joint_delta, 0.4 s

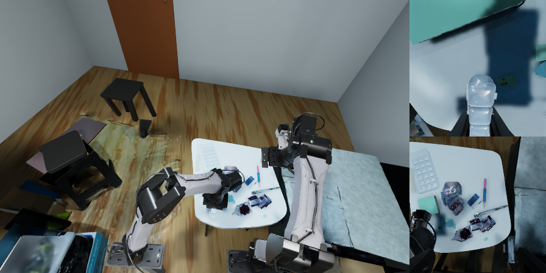R joints -14 78 98 -85 -6 -11, 275 -274 306, 43 2 -90, -1 -100 -3, 92. L joints -56 115 79 -54 1 -51, 204 -70 23, -1 1 -100, -9 -100 -1, 22. Camera -122 -19 881, 65 1 -76, 5 -100 3

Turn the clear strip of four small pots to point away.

L501503498503500500532
